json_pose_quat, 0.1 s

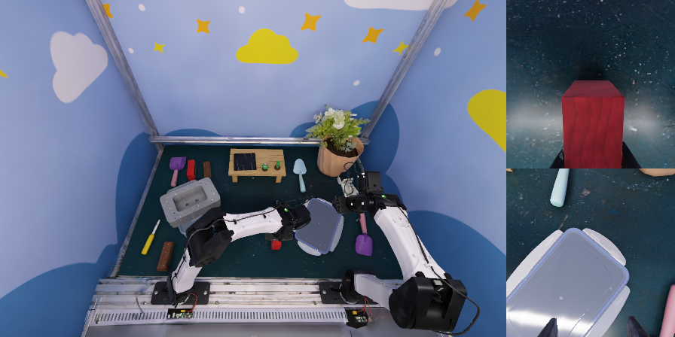R 287 -302 163, 49 8 -87, 17 -99 1, 48. L 205 -50 54, 23 -1 -97, 0 -100 1, 32. Camera -121 65 880, 63 -2 -78, -1 -100 2
{"right": {"position": [0.287, -0.302, 0.163], "rotation": [0.018, -0.963, -0.083, -0.255], "gripper": 0.048}, "left": {"position": [0.205, -0.050, 0.054], "rotation": [0.003, 0.993, 0.002, 0.117], "gripper": 0.032}}

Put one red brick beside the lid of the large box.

{"right": {"position": [0.288, -0.302, 0.163]}, "left": {"position": [0.207, -0.056, 0.046], "rotation": [0.010, 0.992, -0.001, 0.129], "gripper": 0.025}}
